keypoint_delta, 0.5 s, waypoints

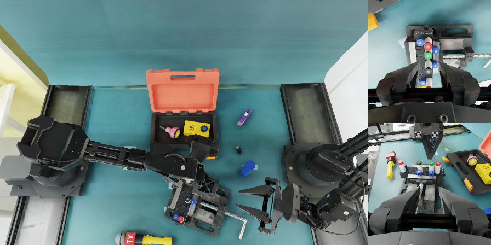R 159 726 84, -91 31 26, 28 0 96, 33. L 11 735 128, 3 100 2, 94 -2 -35, 33. Camera 873, -2 91 42, 100 2 0

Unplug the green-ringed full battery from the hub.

R500500500499500496501500504 L501541501504500499496501502
